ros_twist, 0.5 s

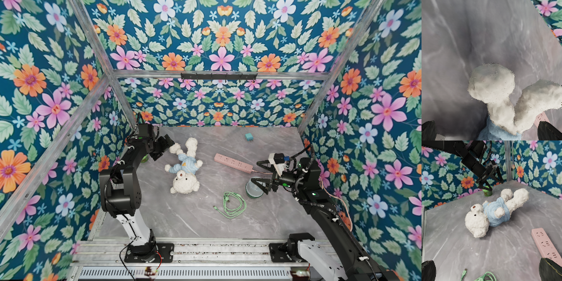R 248 -138 260, 39 90 -19, 89 -42 -17, 93. L 466 285 128, 52 -33 -79, 37 -74 56, 93. Camera -101 55 881, 64 -1 -77, 0 -100 1

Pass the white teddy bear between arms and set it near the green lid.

right_twist: {linear: {x: 0.001, y: -0.001, z: 0.000}, angular: {x: 0.00, y: 0.00, z: 0.00}}
right_gripper: {position: 0.094}
left_twist: {linear: {x: -0.002, y: 0.002, z: 0.010}, angular: {x: 0.00, y: 0.00, z: 0.00}}
left_gripper: {position: 0.093}
